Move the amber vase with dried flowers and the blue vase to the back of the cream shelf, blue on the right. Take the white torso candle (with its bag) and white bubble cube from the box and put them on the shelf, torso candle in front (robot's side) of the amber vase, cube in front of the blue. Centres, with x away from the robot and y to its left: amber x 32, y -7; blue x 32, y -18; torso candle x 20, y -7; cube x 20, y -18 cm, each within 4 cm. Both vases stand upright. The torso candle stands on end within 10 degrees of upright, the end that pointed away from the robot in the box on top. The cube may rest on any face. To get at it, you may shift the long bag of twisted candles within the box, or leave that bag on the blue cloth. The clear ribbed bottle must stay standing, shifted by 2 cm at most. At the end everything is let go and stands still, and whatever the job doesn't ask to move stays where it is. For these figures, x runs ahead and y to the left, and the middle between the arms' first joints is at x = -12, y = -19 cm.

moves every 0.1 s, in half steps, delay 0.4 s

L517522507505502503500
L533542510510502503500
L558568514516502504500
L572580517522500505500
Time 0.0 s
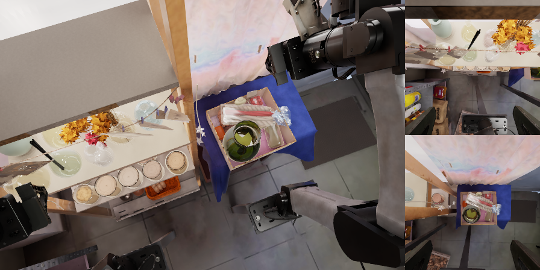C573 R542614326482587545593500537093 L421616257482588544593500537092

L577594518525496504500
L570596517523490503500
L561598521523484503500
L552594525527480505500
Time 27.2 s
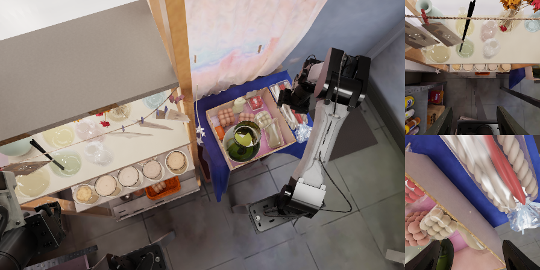C573 R584750353494600495592504462074 L425629253483585549593499535054

R435488491490580506500
R447486493491566504500
R458486498494552503500
R474484502497534501500
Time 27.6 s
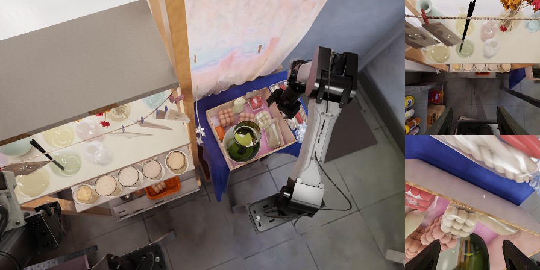C573 R576751351491599491572500430074 L425629253483585549593499535054

R485484503499520497500
R490482502499512497500
R494482503502506496500
R494482503
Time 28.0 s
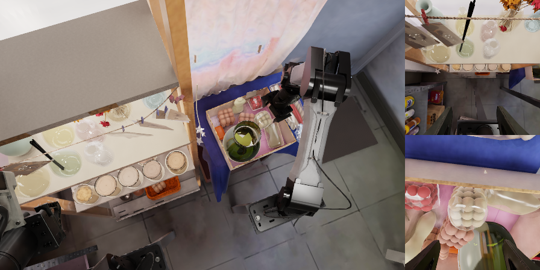C573 R568752349484598490546498411074 L425629253483585549593499535054

R494482503
R495480509
R500482513
R502488510
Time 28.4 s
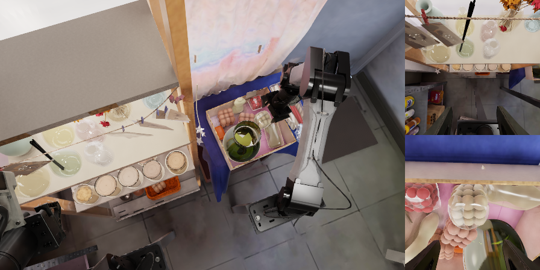C573 R568752348484598489542497409074 L425629253483585549593499535054

hold
R502502496
R502504496
R502504496
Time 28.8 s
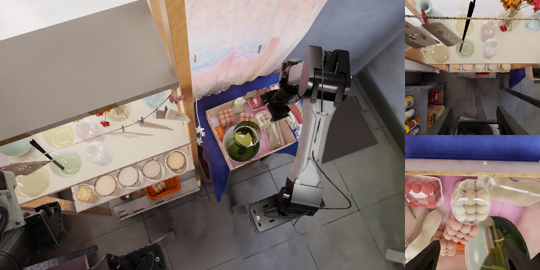C573 R567750349484598491541498409074 L425629253483585549593499535054

R502504496
R502502496
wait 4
R500526500
R498552499498498499500
R496570495
R493586487495496502500
R490580484495496502500
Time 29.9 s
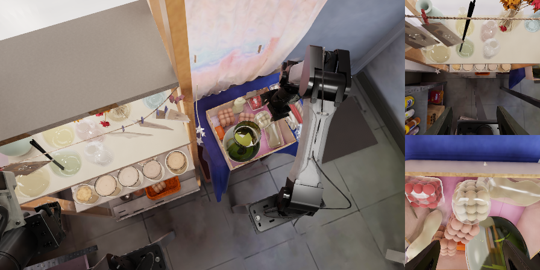C573 R567750349485598491541498409074 L425629253483585549593499535054

R490572488
R489564492
R489562490
R490548488
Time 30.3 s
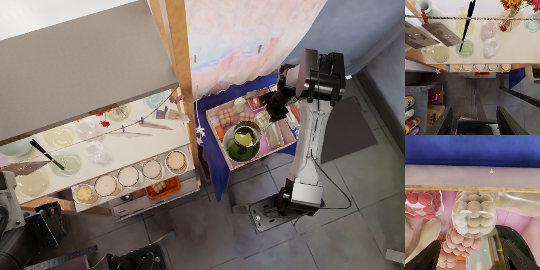C573 R567759350485599491542498409074 L425629253483585549593499535054

R493534487
R496524491
R497520494
R497522494
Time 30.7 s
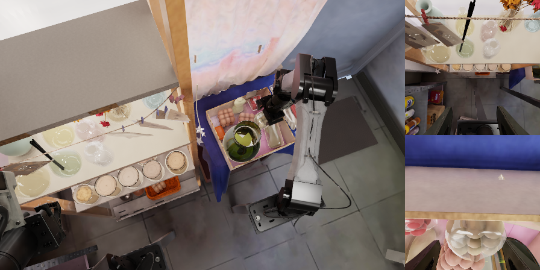C573 R566765350485599492543499410074 L425629253483585549593499535054

R496522491
R497518489497500501473
R496512491497500501473
R497504496497500501487
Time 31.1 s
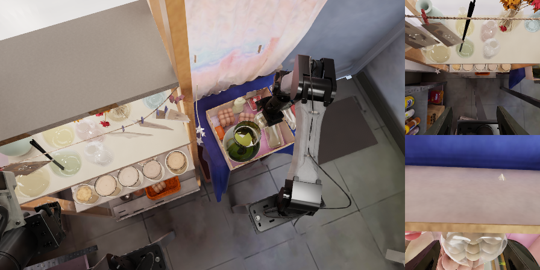C573 R566767350485599492543499410074 L425629253483585549593499535054

R499504497497500501487
R499504497500500500487
R499492502
R500478504
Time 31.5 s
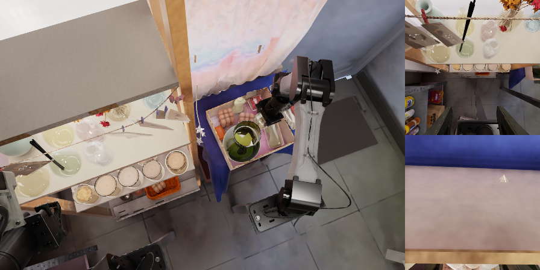C573 R565768349485598491543498410061 L425629253483585549593499535054

R502452510
R504426513
R507398517
R511376531507500499490
R514366541510500498490
R517366536510500498490
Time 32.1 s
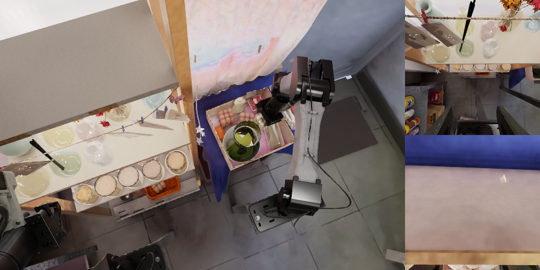C573 R565767347485598488543496410061 L425629253483585549593499535054

R514402525509500500490
R511434517507500499490
R509458509
R509464505
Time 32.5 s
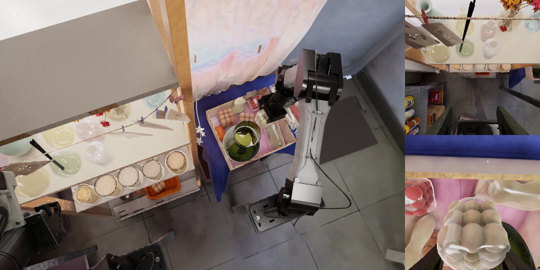C573 R565752349485598488543495410061 L425629253483585549593499535054

R510464507
R511464510
R508466515
R509472518507500499490
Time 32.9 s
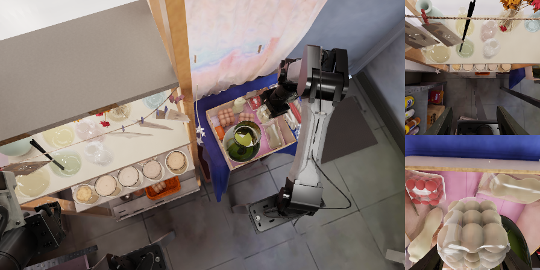C573 R565749350485598489543496410061 L425629253483585549593499535054

R506484510
R505496498
R503504495
R502504496
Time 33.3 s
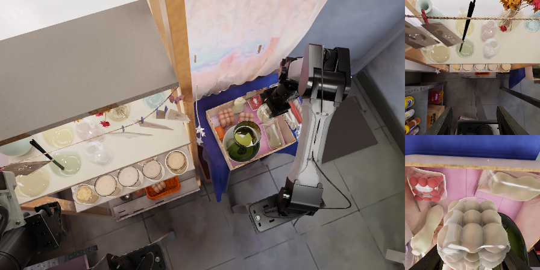C573 R566745351485598490544498410061 L425629253483585549593499535054

hold
hold
R497476489502488496490
R493450478506478492490
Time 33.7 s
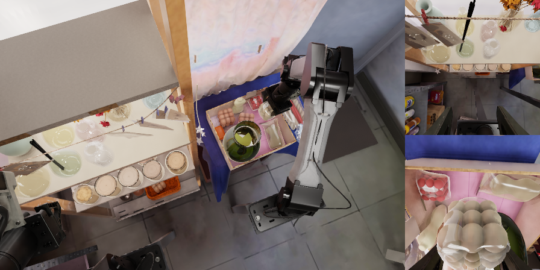C573 R566744351485598491544498410061 L425629253483585549593499535054

R490410468515460485490
R492380473524448481490
R484366471526438480490
R481368467525434477490
R476378456523434478490
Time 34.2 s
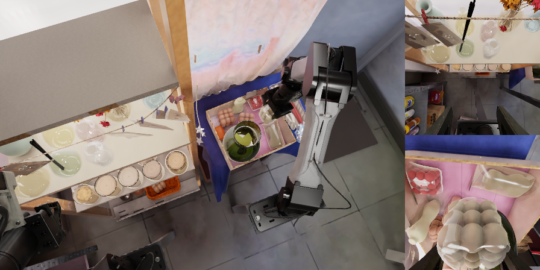C573 R566738345487599490550497413061 L425629253483585549593499535054

R471386448524434476490
R462390444526436480490
R455392440528438481490
R445396437530442482490
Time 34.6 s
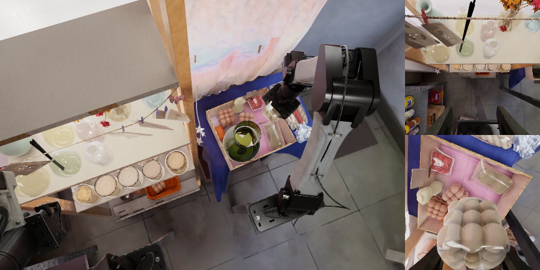C573 R563714338498600502574503432061 L425629253483585549593499535054

R438400429529444484490
R429408424531448484490
R425412423533450488490
R420420424534454491490
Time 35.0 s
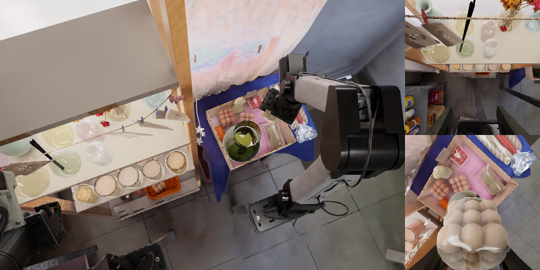C573 R557697329503599517590504456061 L425629253483585549593499535054

R421428427536460492490
R420442433537466494490
R422454439538474497490
R425468445538480500490
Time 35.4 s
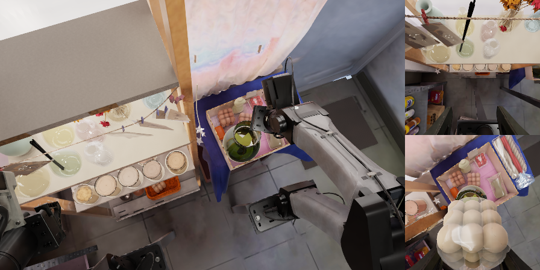C573 R542677312499593538600504492061 L425629253483585549593499535054

R428476451539486503490
R429488458541490508490
R427496466544494512490
R423502471546494515490
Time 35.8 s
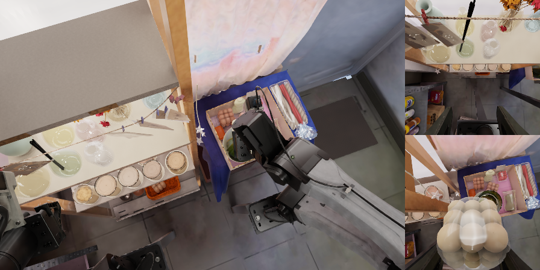C573 R525669299485583553597503523061 L425629253483585549593499535054

R424510472547494513490
R427512475547496513490
R428510478547496513490
R432514492547502513490
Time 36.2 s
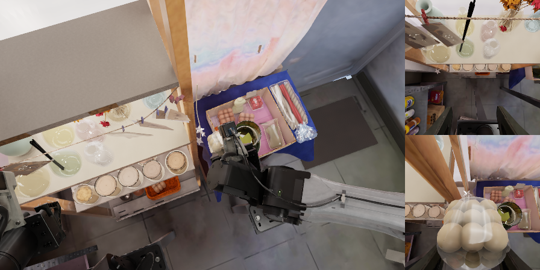C573 R510668289470571564592503540061 L425629253483585549593499535054

R436518501546508511490
R447524520545514505490
R449522528543518504490
R458512546539518503490
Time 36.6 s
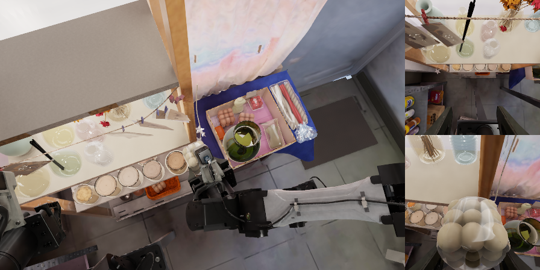C573 R496672283459556572588504547061 L425629253483585549593499535054

R460504558536516501490
R467498575535516498490
R474504579532514490490
R481514576529512484490
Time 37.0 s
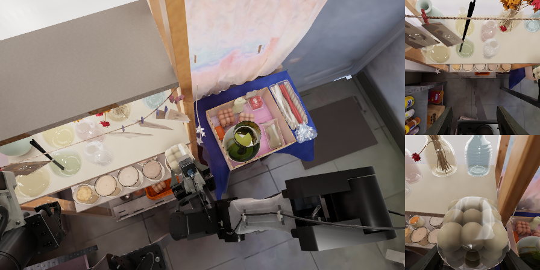C573 R485678284457540581589504545061 L425629253483585549593499535054

R477518569524510483490
R480526546517506484490
R483530527511502483490
R487528511504500488490
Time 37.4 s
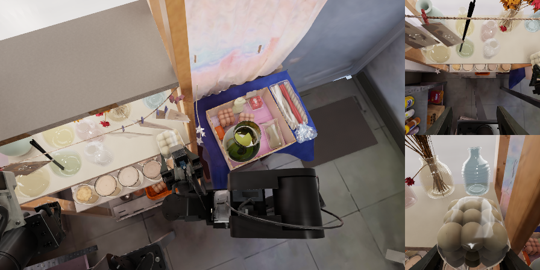C573 R478678297462522590592507538061 L425629253483585549593499535054

R488522505503500495490
R487516502
R490514502
R490510502
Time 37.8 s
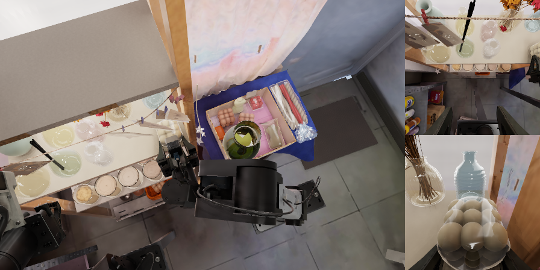C573 R477681303466518592594500535061 L425629253483585549593499535054

R490508502
R490508502
R490508502
R495508502
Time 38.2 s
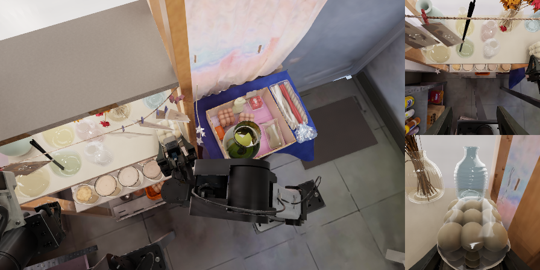C573 R476682303466518592594497535061 L425629253483585549593499535054

R497506501
R500506500
R503504499
R503504499
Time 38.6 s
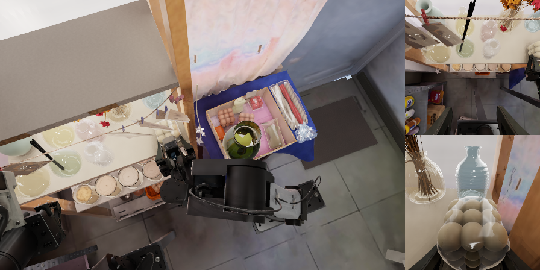C573 R475683303466517592594499535061 L425629253483585549593499535054

R503504499
R503504499
R503504499
R503504499
R503504499
R503504499
R503504499
R503504499
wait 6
R502502501499500497516
R503502499499500497516
R500500500500500500512
R497492501
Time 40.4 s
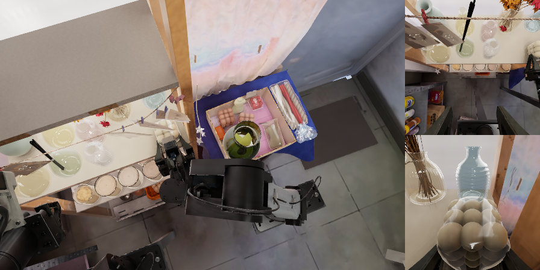C573 R475683303466517592594499535061 L425629253483585549593499535054

R497492501
R498492499
R505490482499500502500
R512486464
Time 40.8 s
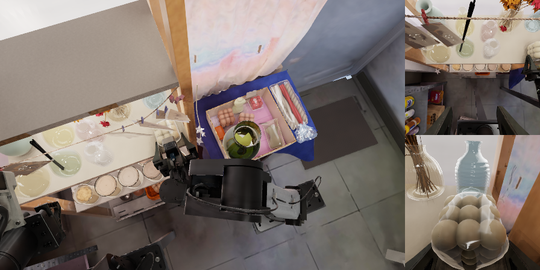C573 R475684303466518592594497535076 L425629253483585549593499535054

R524476441495500504500
R526460424494502511500
R546448438489504517500
R563440458485508524500
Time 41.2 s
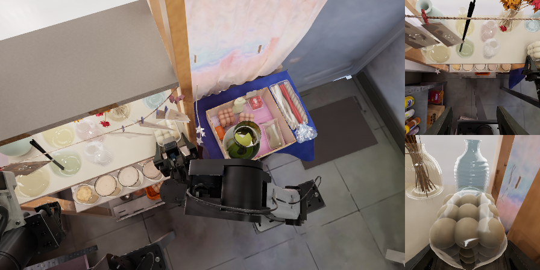C573 R477685303467519592594494535076 L425629253483585549593499535054

R587440489478510525500
R597444505474510525500
R599458518467510521500
R593474524460508515500
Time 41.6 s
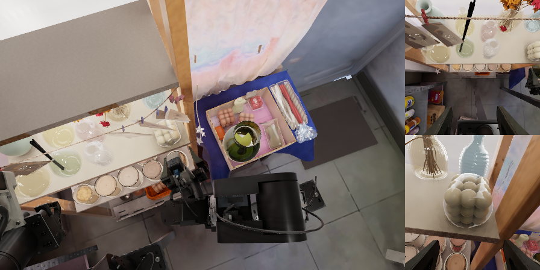C573 R484683292467527590591484538076 L425629253483585549593499535054

R587492528455510508500
R581504527453508504500
R575516526451504499500
R573522525448498495500
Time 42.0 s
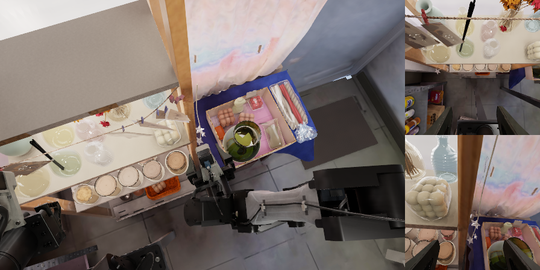C573 R503675293472537589593489534076 L425629253483585549593499535054

R571532524448492491500
R564534524450488492500
R555536529451482495500
R549534535454478498500
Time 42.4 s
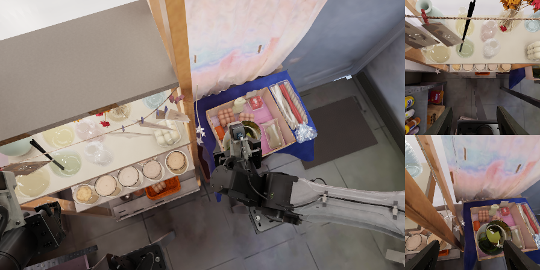C573 R524674302485559579598498520076 L425629253483585549593499535054

R544538546457474500494
R542538558464472504494
R546540567467474503494
R551542574470476505500
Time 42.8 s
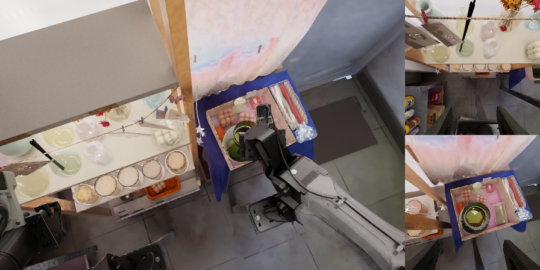C573 R542683308498580559599496509076 L425629253483585549593499535054

R555546581474480502495
R560550583477484501500
R557560577476486499495
R555568572476490499500
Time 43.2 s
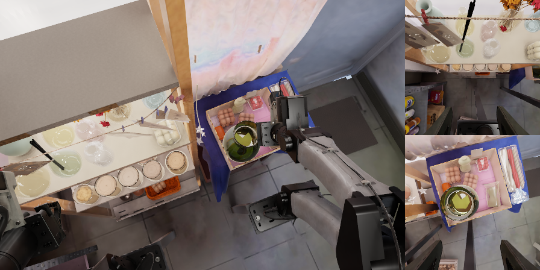C573 R555694315498594534599498511068 L425629253483585549593499535054

R547582561476490499500
R544592550475494496500
R537604537473494495500
R531610532471496494500
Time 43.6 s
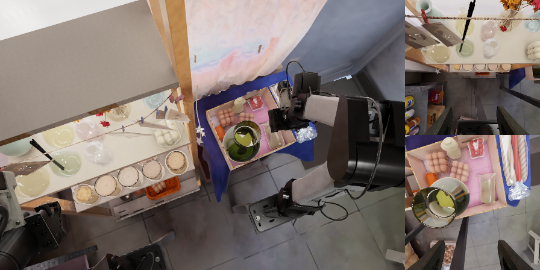C573 R564705324498598518599499514062 L425629253483585549593499535054

R528604528474496493500
R525596525479498493500
R522572523485498494500
R519554519488498496500
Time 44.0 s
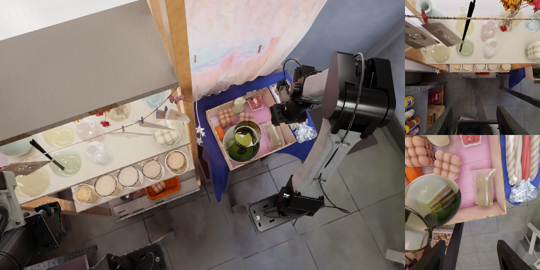C573 R570723331499600501599501516061 L425629253483585549593499535054

R512526515495498497500
R509510514
R505500512
R505500512
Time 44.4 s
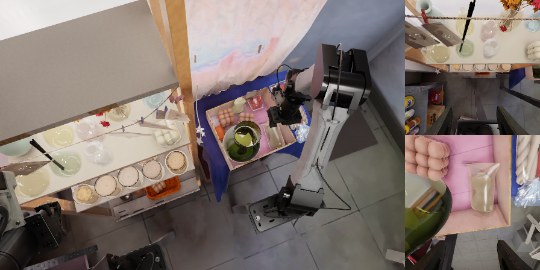C573 R573739333501599487599501517061 L425629253483585549593499535054

R503500511
R504500509
R503500506
hold
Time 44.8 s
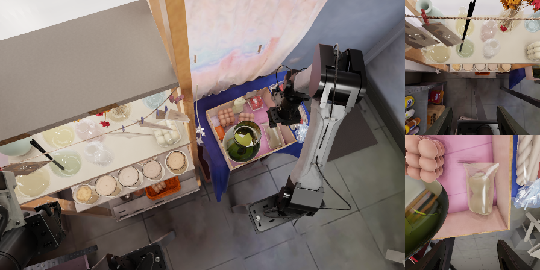C573 R574742333502599485599500517061 L425629253483585549593499535054

hold
hold
hold
R504530497503494490500
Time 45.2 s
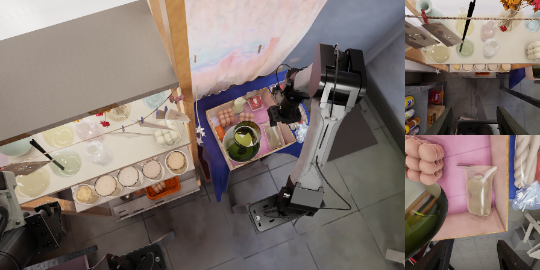C573 R575741335502599486598500518061 L425629253483585549593499535054

R507560495505486478500
R505556487502486479500
R502558474500484475500
R504564479503480472500
R502550479500484478500
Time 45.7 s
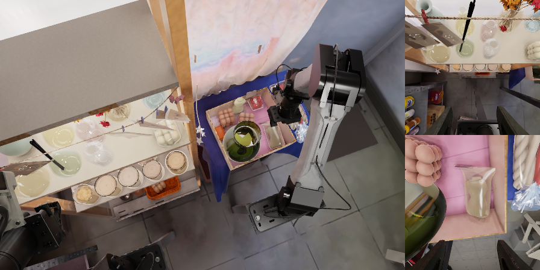C573 R576744335505599488598497518061 L425629253483585549593499535054

R502550467494486481500
R506548480498488483500
R505550487500490487500
R503548490500492491500
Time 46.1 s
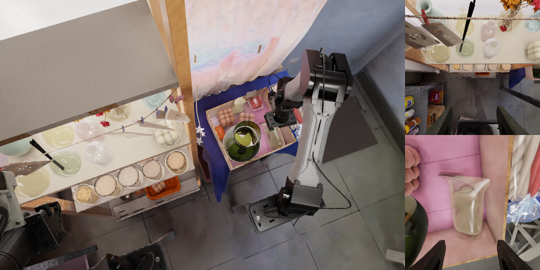C573 R577755335518598493596485525061 L425629253483585549593499535054

R503544499501494494500
R503542504
R503542504
R503544499
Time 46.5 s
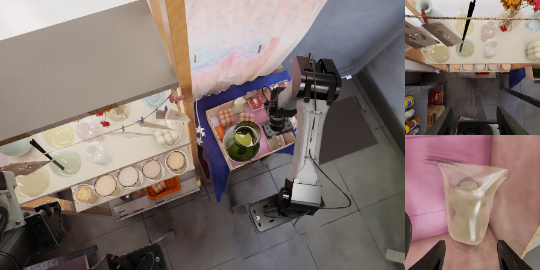C573 R578764330525597492593479530061 L425629253483585549593499535054

R502528501
R499512502
R499500506
R499498511
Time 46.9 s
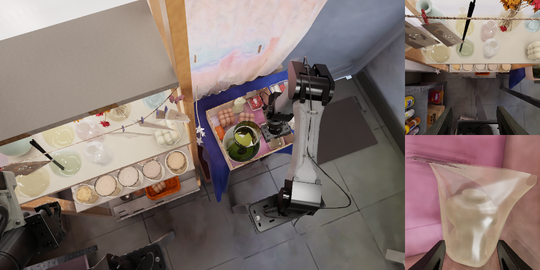C573 R579772330526596492592477532061 L425629253483585549593499535054

R499498506
hold
R499498502500500500473
R500498500500500500473
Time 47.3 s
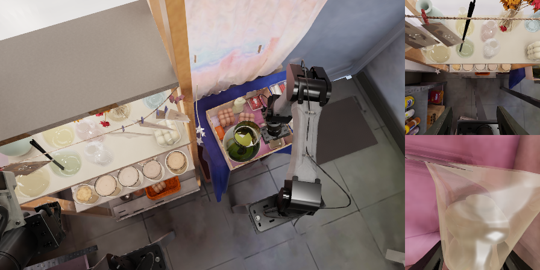C573 R579775330527596493592477532061 L425629253483585549593499535054

R500498500500500500481
R500498500500500500482
R500498500500500500482
R499484506
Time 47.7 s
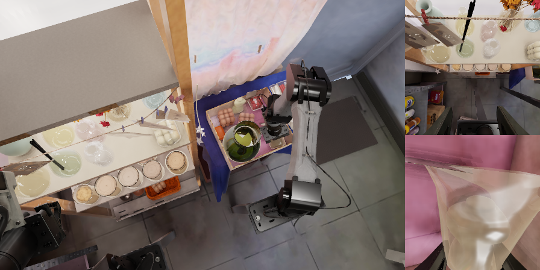C573 R579775330527596493592476532053 L425629253483585549593499535054

R498470512
R495448513
R493426521
R492410532505500503490
R491404538505502507490
R492400532501502516490
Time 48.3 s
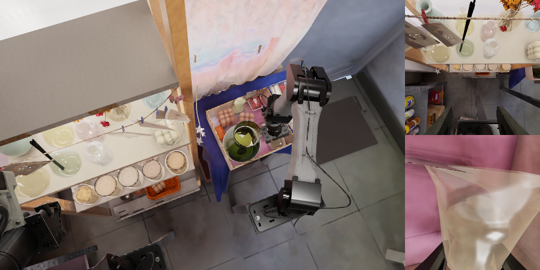C573 R579774328527596491592477533053 L425629253483585549593499535054

R490396528498502526490
R490390528498500535490
R495386531497502541490
R494420529501502532490
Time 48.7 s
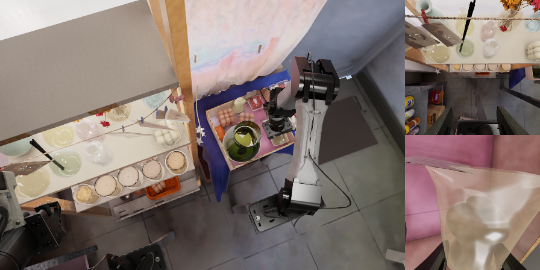C573 R578760331525596489592480533053 L425629253483585549593499535054

R493454535509500521490
R489478530510498512490
R490482519506498510490
R494480520505500507490
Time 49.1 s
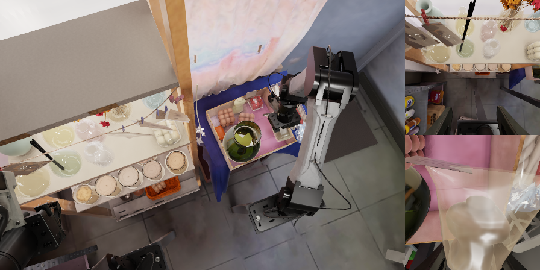C573 R579747332512598482594494533053 L425629253483585549593499535054

R494480520506500505490
R498482521507500504490
R501484519508500502490
R501492512
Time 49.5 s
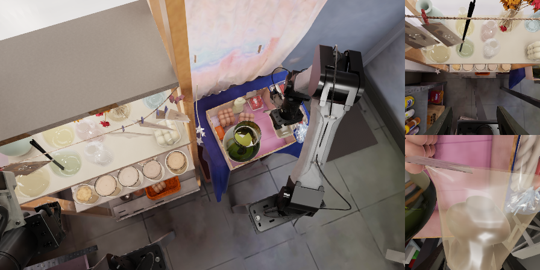C573 R578745333507598483594499533053 L425629253483585549593499535054

hold
hold
hold
R502502496
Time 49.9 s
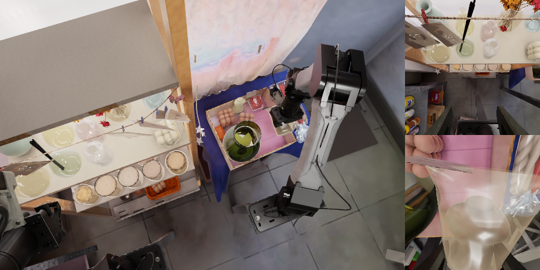C573 R577742335505599485594500533053 L425629253483585549593499535054

R502502496
R502502496
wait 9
R500502496
R492468494504500502490
R482434491509500505490
R470382493520500508490
R460350504531500510490
R445342496534500513490
R435350486533498515490
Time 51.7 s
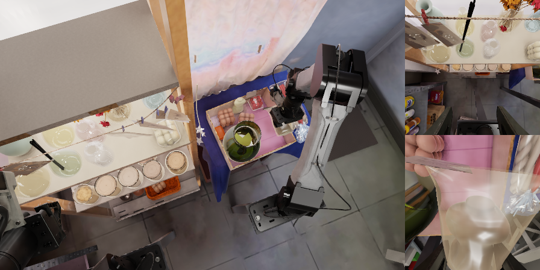C573 R577740334504599486594501533053 L425629253483585549593499535054

R420366467530498516490
R413376455527500517490
R406384446528500519490
R402390442528502519490
